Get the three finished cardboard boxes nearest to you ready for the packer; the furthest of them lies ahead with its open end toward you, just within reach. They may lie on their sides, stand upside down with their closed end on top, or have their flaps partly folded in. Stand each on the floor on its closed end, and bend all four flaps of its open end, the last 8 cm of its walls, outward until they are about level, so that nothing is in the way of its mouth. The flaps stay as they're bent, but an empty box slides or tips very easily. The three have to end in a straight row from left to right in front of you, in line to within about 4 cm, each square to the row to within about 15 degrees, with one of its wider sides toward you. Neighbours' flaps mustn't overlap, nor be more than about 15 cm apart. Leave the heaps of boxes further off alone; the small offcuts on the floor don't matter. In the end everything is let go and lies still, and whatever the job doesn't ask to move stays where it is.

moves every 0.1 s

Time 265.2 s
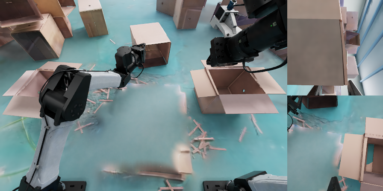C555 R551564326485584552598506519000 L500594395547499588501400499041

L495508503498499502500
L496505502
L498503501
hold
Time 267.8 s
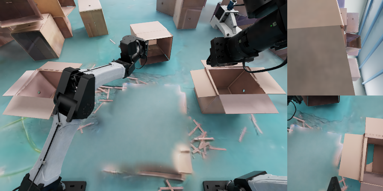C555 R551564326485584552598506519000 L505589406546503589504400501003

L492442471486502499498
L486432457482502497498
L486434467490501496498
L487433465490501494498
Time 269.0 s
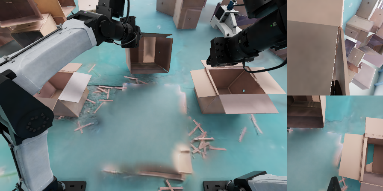C555 R551564326485584552598506519000 L497567375549552570503419559003

L492460474494502493498
L492461476495502493498
L493465478497501494498
L493464479498501494498
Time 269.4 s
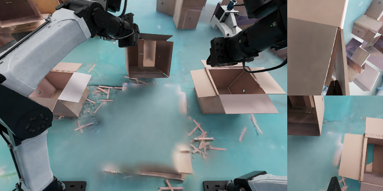C555 R551564326485584552598506519000 L496565369551559563503426567003

L494465482499501494498
L494465483499501493498
L494465484500501493498
L494466485500501493498
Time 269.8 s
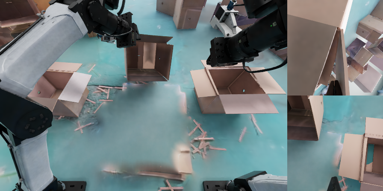C555 R551564326485584552598506519000 L495564365552563558503431572003

L493466486501501493498
L494466489502500494498
L495466492504500494498
L495466495505500494498
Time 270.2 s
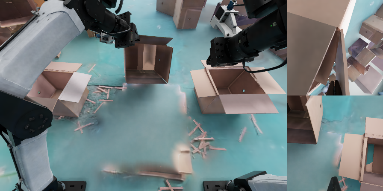C555 R551564326485584552598506519000 L495564363552565555503434575003

L496468497506500494498
L497468499507500494498
L497468499507500494498
L497468499507499494498
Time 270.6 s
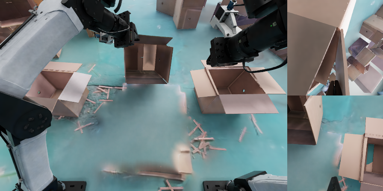C555 R551564326485584552598506519000 L494562362553564555502434575003

L497471500507499495498
L499478501506500496498
L502489503504500498498
L502500505
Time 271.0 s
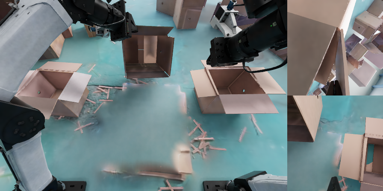C555 R551564326485584552598506519000 L493554361556558559499430571003

L502506504
L502508503
L502508503
L501508503
L501508503
L501508502
L501509502
L501508502
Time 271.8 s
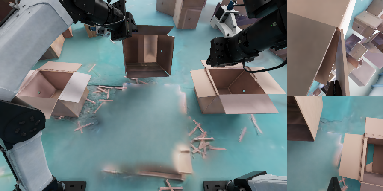C555 R551564326485584552598506519000 L493554362556558559498429571003

L501506502
L501505501
L500502500
hold
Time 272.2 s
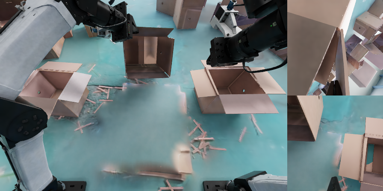C555 R551564326485584552598506519000 L494556362555559558499430572003

L500498499
L500498498
L495497484495501499498
L491496470490502498498
L488496460487502497498
L484492449483503496498
L482486444481503495498
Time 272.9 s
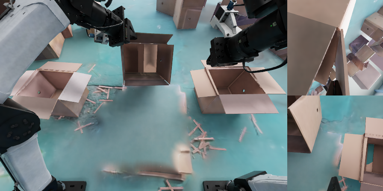C555 R551564326485584552598506519000 L492557354557565550499439579003

L484486451483502495498
L484491448480502495498
L484493445478503495498
L487493454482503495498
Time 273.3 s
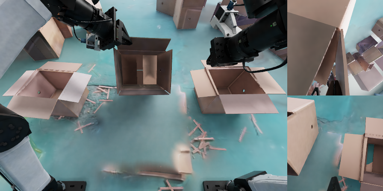C555 R551564326485584552598506519000 L488556343560570538499453588003

L487496454480503495498
L487498453478503494498
L488505453474503494498
L489510455473504493498
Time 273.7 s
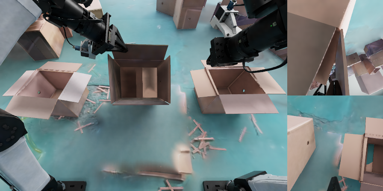C555 R551564326485584552598506519000 L485558335564573525499469595003

L492519463478503495498
L495527470484502496498
L498521481490502497498
L500515490493502497498
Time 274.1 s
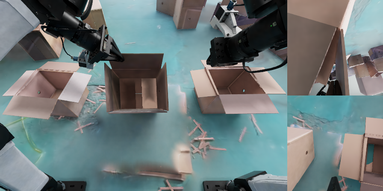C555 R551564326485584552598506519000 L483564332566573518498477597003

L503519505493502499498
L503524517493502499498
L504529528494502499498
L505534530493503499498
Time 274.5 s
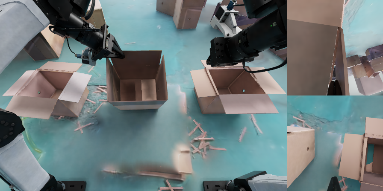C555 R551564326485584552598506519000 L482567341566572521497475597003

L505529518492503499498
L505529511492504499498
L505530509491504499498
L505529505491504499498
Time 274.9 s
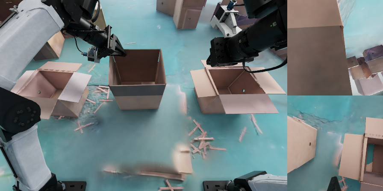C555 R551564326485584552598506519000 L482573351566572523497472596003

L505528502490503499498
L505522492490503499528
L506516486490503499528
L505514485490503499519
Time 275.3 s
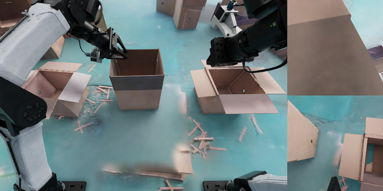C555 R551564326485584552598506519000 L482576354567571523498472596029

L504515485490503499500
L504515485490503500500
L503515485490502500500
L501512486491502500511
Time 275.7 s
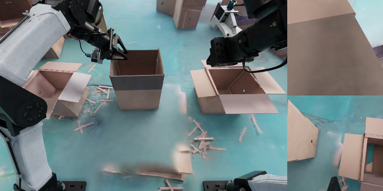C555 R551564326485584552598506519000 L482577353568571520498474597032

L499509488492502501510
L493498490496503502510
L486490492500503503506
L482481489505507505500
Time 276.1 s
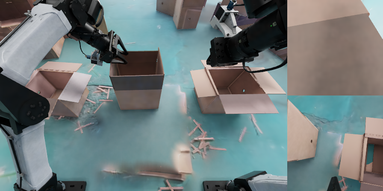C555 R551564326485584552598506519000 L482577350568572515503477597044

L480473486509510507500
L487473484514513510500
L494480480516514512500
L500492476516515514500
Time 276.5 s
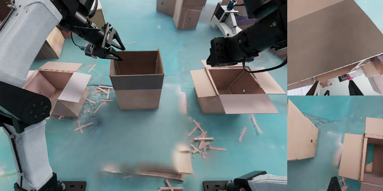C555 R551564326485584552598506519000 L481571346565575514517468593045

L504490474518516514500
L505480475523516512490
L503473480526516511490
L502475485528515510482
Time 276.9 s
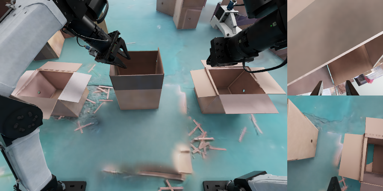C555 R551564326485584552598506519000 L486571336559580511539460583033

L503479489528515510488
R485501501499497503500 L501484493525513510482
R469502502498493505500 L499483498524512508487
R456503503498490507500 L497482501523510507493
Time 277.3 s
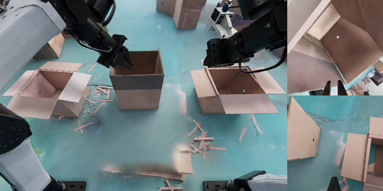C555 R547565326482585550597507522000 L489571331554583515555452568012

R464500503499492507500 L495482503519506505500
R464497503500494507500 L495480502519506505495
R461496504501495508500 L495480502519507505495
R452497505501493508500 L495482500519508505500
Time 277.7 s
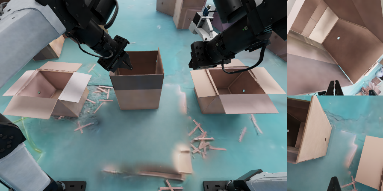C555 R535567326475585546595512530000 L490572329551584518564449558003

R460498505501495507500 L495481501518506504500
R461498506500496507500 L494481502518507504496
R459497506501496508500 L493480503519507504500
R452497506501494509500 L493481503520508505500
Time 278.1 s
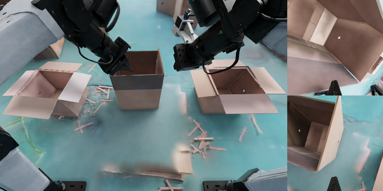C555 R524570327469585543592516536000 L490572328549585521571448547000

R460498504500495508500 L493480503518507504500
R464497504500495508500 L493479505518506503500
R468495504500496507500 L493480506517505502500
R468494504501496507500 L492482505516504502500
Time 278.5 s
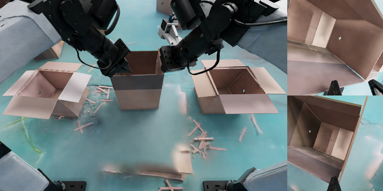C555 R514572327463584540589520540000 L489573327547585523577447537000

R470494503501496507500 L493480505516504502500
R474495502500497506500 L494479506515503501500
R478494502500497505500 L494479506514502501500
R481493502501498505500 L494480506513501501500
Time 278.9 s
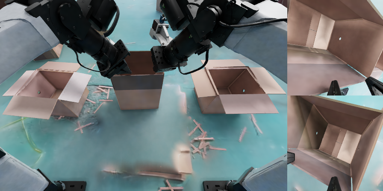C555 R508572328459583538587523543000 L489573327546585525579447530000

R483495501501498505500 L494480506512501501500
R484495501500498504500 L494480505512501500500
R487496501500498504500 L492481505516505502500
R489496501500499503500 L490484505521510505500
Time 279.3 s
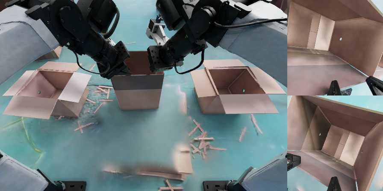C555 R505572328458582538586524544000 L488574326546585526582448524000

R492495499500499503500 L491481506520508504500
R492495500 L494478508517505502500
R492495500 L496477509514501500500
R493495500 L496479508511499500500
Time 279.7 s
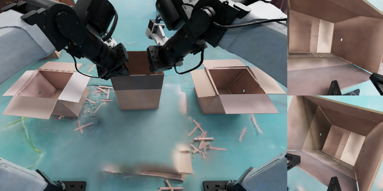C555 R505572328457582537586525544000 L488574326545584529585450515000

R494495500 L495480507510499499500
R496496500 L495480506510498499500
R497498500 L495481506509498499500
L496486504506498499500
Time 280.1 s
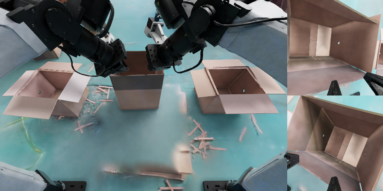C555 R503571328455581537585526545000 L487569327545582536585448511000

L498495503
L500501503
L500502502
L501503501
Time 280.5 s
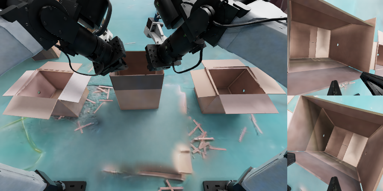C555 R503571328455581537585527545000 L486568327545581538585448511000

L501503501
L501503500
L501503501
L501502500
L501502500
L501502500
L501502501
L500502501
L501502500
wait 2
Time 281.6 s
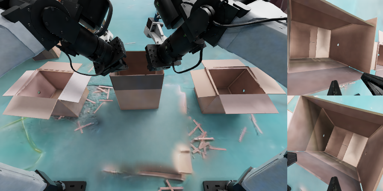C555 R503571328455581537585527545000 L486569327545581538585448511000

hold
R499505515 L499505514
R497510529 L498510528
R497511529 L499510528
R500522526 L498520525
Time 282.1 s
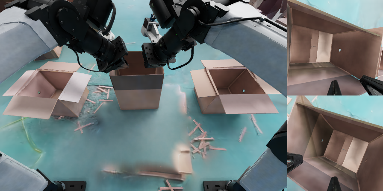C555 R501574334456582537586527544000 L486573334543582537585449514000

R502529520 L500525517502503499500
R501523514 L502521512502503499500
R516518510 L486514508502503499500
R531508507 L472503505503502499500
